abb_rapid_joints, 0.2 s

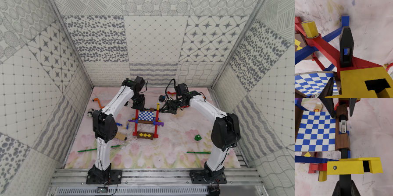R joints 21 105 89 -49 -38 -55, 366 -54 164, 8 69 -71, 99 -11 0, 16. L joints -26 120 120 -80 12 -110, 378 86 173, 6 -27 -96, 99 -12 10, 33. Camera -118 57 881, 64 -1 -77, 0 -100 0
T_ROB_R: MoveAbsJ [21.1,105.4,89.2,-48.9,-38.4,-54.8], vmax, fine, tool0;
T_ROB_R: g_MoveTo 15.8;
T_ROB_L: MoveAbsJ [-26.1,120.0,120.4,-80.0,11.8,-109.6], vmax, fine, tool0;
T_ROB_L: g_MoveTo 33.0;

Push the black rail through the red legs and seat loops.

T_ROB_R: g_MoveTo 0.0;
T_ROB_L: MoveAbsJ [-26.0,119.5,120.5,-80.0,11.3,-109.6], vmax, fine, tool0;
T_ROB_L: g_MoveTo 34.0;
